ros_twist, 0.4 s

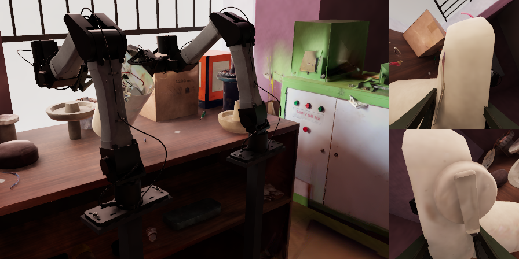R 376 -29 269, -2 100 -1, 52 0 -86, 57. L 387 81 281, 10 -99 -1, -52 -7 85, 61. Camera -697 708 488, 68 -66 -32, -70 -72 0

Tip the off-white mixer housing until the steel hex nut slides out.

right_twist: {linear: {x: 0.024, y: 0.120, z: -0.028}, angular: {x: -0.12, y: 0.58, z: 0.26}}
right_gripper: {position: 0.018}
left_twist: {linear: {x: 0.009, y: 0.118, z: -0.035}, angular: {x: -0.06, y: 0.60, z: 0.33}}
left_gripper: {position: 0.022}
